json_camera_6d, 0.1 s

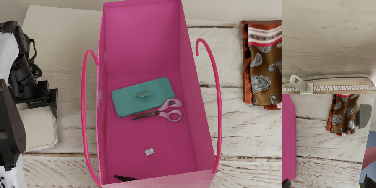R 296 10 545, -3 -6 100, 100 -8 3, 92. L -271 59 840, 9 73 68, 98 -17 6, 90. Camera 802, 0 -42 -91
{"right": {"position": [0.296, 0.010, 0.545], "rotation": [-0.080, -0.995, -0.062, 0.996, -0.082, 0.028], "gripper": 0.092}, "left": {"position": [-0.271, 0.059, 0.840], "rotation": [-0.156, -0.661, 0.734, 0.984, -0.170, 0.057], "gripper": 0.090}}

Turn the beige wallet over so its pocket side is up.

{"right": {"position": [0.296, 0.010, 0.545], "rotation": [-0.080, -0.995, -0.062, 0.996, -0.082, 0.028], "gripper": 0.092}, "left": {"position": [-0.273, 0.050, 0.841], "rotation": [-0.179, -0.684, 0.707, 0.981, -0.178, 0.077], "gripper": 0.091}}
